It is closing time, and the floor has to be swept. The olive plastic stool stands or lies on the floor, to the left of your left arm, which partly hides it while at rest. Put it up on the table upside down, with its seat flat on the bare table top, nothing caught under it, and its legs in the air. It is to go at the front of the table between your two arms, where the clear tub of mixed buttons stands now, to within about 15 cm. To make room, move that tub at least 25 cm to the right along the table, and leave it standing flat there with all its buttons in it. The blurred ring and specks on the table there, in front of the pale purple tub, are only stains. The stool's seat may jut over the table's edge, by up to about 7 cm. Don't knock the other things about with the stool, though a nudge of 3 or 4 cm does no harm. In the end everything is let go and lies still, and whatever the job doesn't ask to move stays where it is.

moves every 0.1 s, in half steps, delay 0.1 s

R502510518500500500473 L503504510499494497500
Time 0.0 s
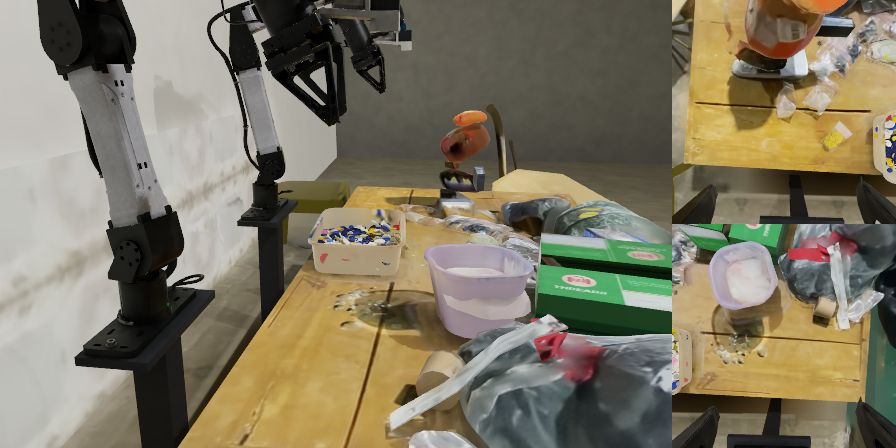C516 R500512402544590496488501401092 L528510577545589495486501401092

R503522537499500502473 L506508517498488495500
R506530558499502502486 L511514528496480492500
R505528566498506499500 L509512540497474490500
R503522555499510497500 L503506537497474490500
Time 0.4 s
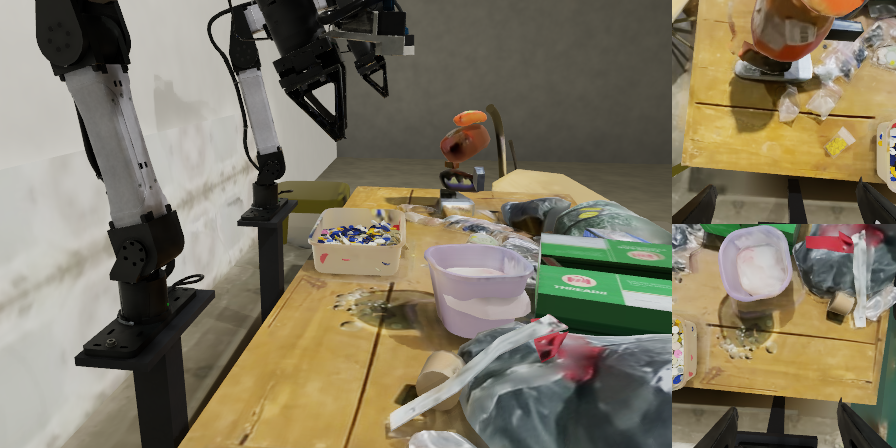C516 R502518410540592498493501400065 L531513580546589496491500400092

R502524552499512497500 L502506541495472490500
R505528555499514497500 L505508544496470488500
R504532563499512497500 L505510549496468488500
R504520542500514496500 L501506537497474490500
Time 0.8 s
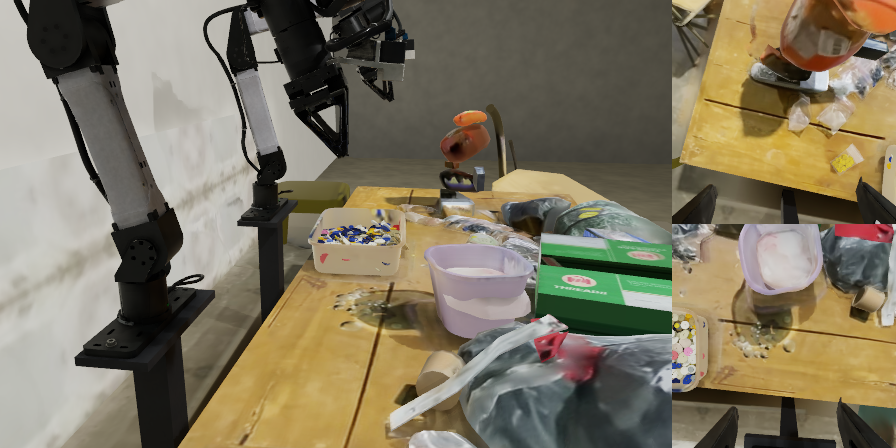C516 R502525421537593498494500400065 L533516586551586500505498400092

R504522540500514496500 L499506538498474489500
R508524548500514496500 L501508543497472486500
R507534562499512497500 L500510551497468486500
R507526543500512496500 L498506540497474490500
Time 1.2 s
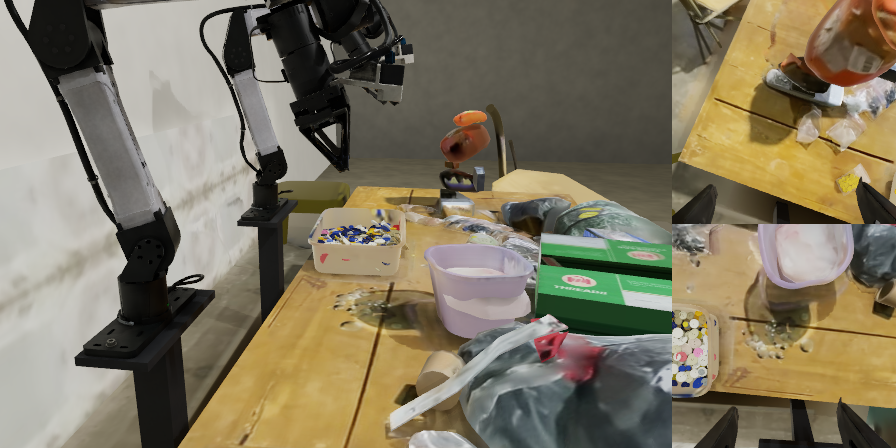C516 R503530431536593498494500400065 L534519591555583506517495402092

R510534542501514498500 L495508541497474490500
R512540547500512500500 L498508546496472488500
R514550561499510502500 L498512552497468486500
R510538542499510502500 L495506541497474490500
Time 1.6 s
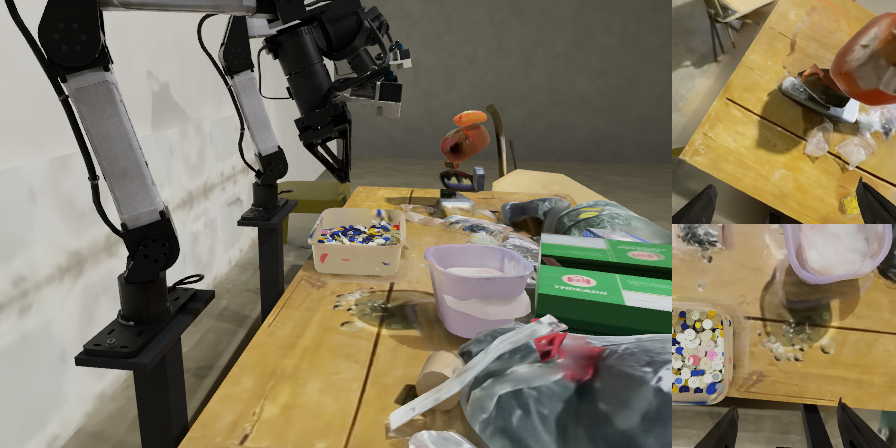C516 R504537440536593497492500400065 L536522598558581511530492405092

R510538542500512500500 L494508540495474490500
R512542547499510497500 L495506547497472486500
R513554558500508500500 L495512554497468486500
R509544540497510501500 L492508540498476489500
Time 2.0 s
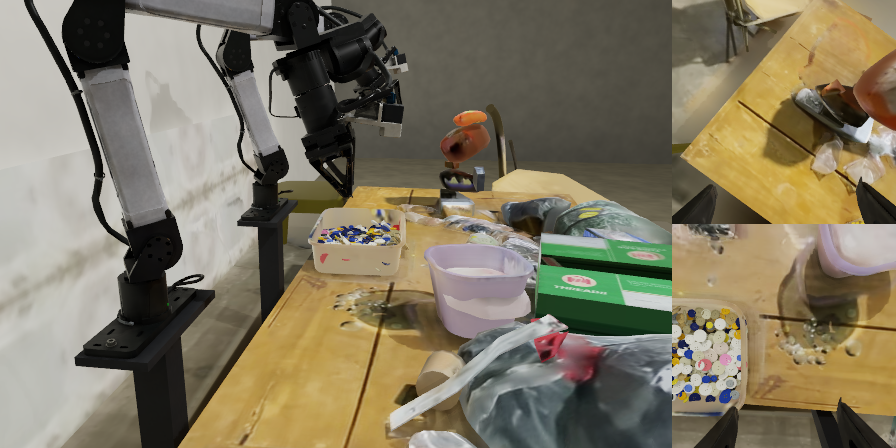C516 R505544449534594497492500400065 L536525605560578517541488410092

R508546537497510501500 L491512548497470486500
R510550542498510499500 L490514562495464483500
R508546535500508500500 L488512555495468485500
R505542525499508502500 L484518560495464485500
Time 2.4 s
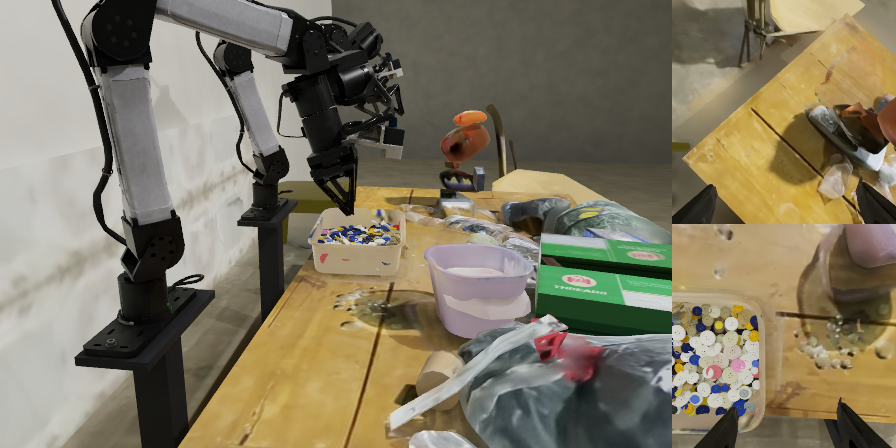C516 R506553457532595496491499400065 L536529612562574525553483417092

R507534522499508497500 L485520569494460481500
R506524517 L479528580493454478500
R504514508 L474532582491452478500
R506502500 L470534581491450478500
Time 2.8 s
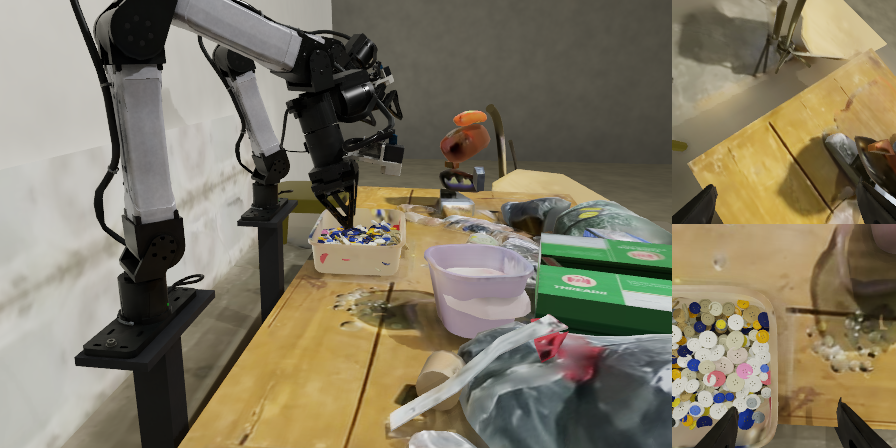C516 R506558460530595496489499401065 L536533624564568535566475429092

R506500500 L468536582489450477500
R506500502 L466540581489450477500
R506500502 L462546580487452478500
R506500502 L460550575487452478500
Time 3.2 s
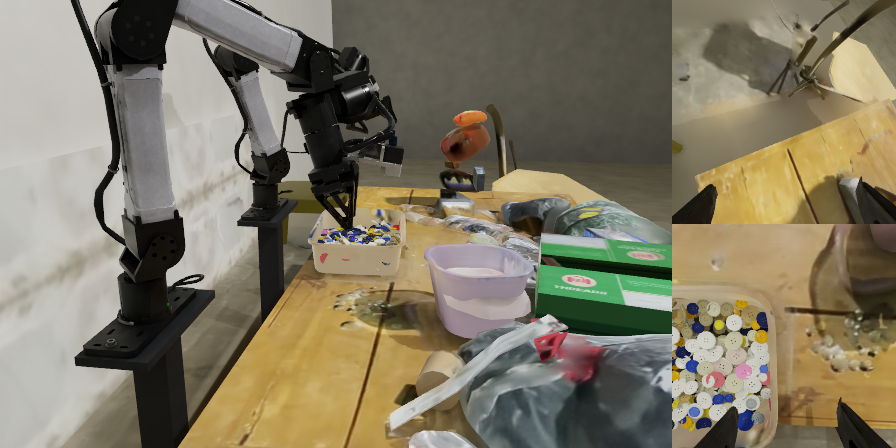C516 R506558460530595496488499401065 L532539637563560549577462448092

R506500502 L458550574487452478500
R506500502 L455552571487450478500
R504500500 L451552569487450476500
R503502499 L448554566487450476500
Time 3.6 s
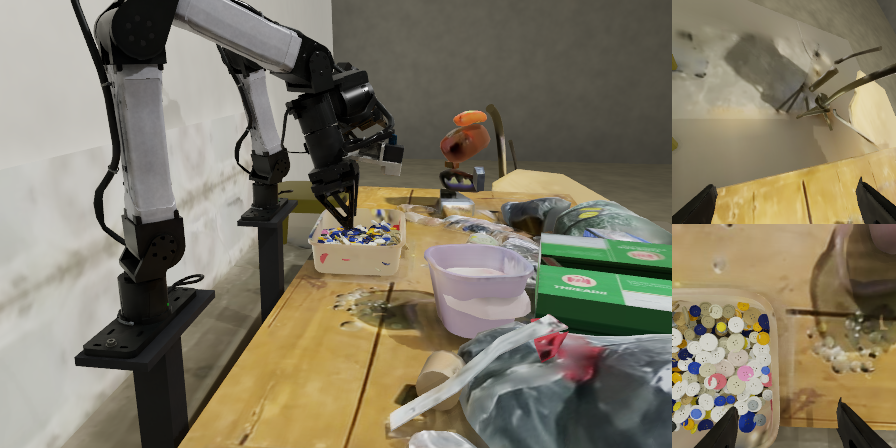C516 R506558460531595495488499401065 L527546648557555560581450469092

R503502499 L447554563487450476500
L446556559487450476500
L443558556488450474500
L441560551488450474500
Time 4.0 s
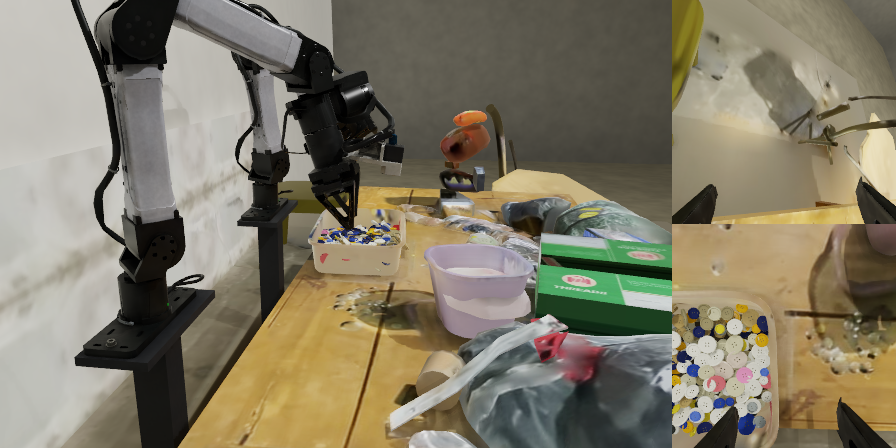C516 R506558460532595495487499401065 L521554658549551571578438491092

L440564548486450474500
L442564542489450472500
L440564540489450472500
L439566533489450472500
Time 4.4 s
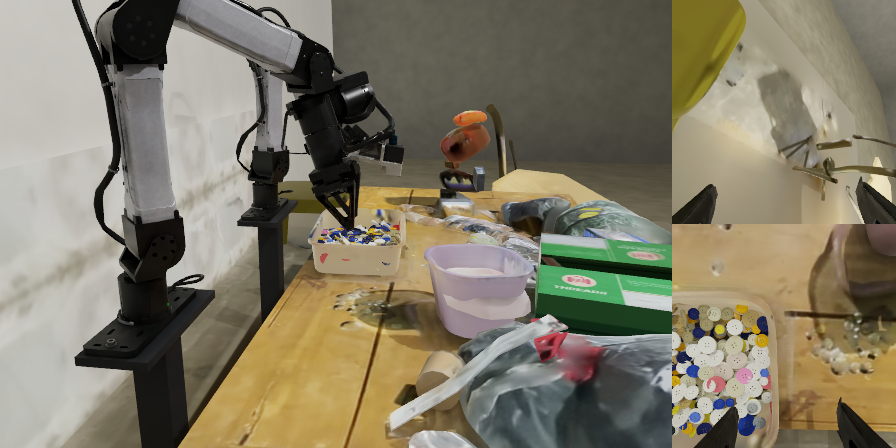C516 R506559460532595494487499401065 L514564666539548579568427511092

L435566531489448472500
L435568527491448471500
L433568524493448472500
L432572517493448472500
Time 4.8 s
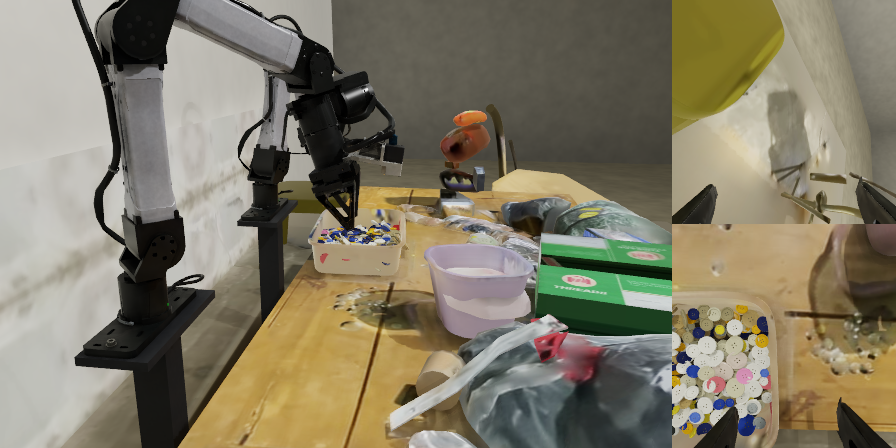C516 R507559460532595494487499401065 L506576671525546585549418530092

L431572513493448472500
L429572508496448471500
L428572505498446471500
L429572501498448471500
